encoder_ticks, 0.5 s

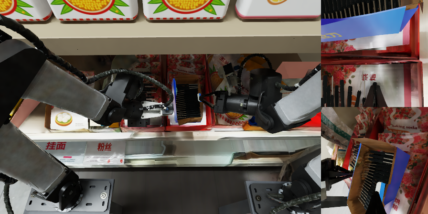R joints 16 103 19 51 -39 23, 292 -85 94, 45 78 -43, 46 -61 -64, 0. L joints -31 94 26 14 9 61, 265 88 49, 41 -43 -80, -89 -2 -45, 5. Camera -58 46 595, 53 1 -85, 1 -100 -1
2231,3222,2262,2628,1605,2304,0,1692,3120,2341,2211,2153,2742,5

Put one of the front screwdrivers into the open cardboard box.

2234,3211,2264,2598,1614,2307,0,1685,3084,2345,2174,2158,2702,1
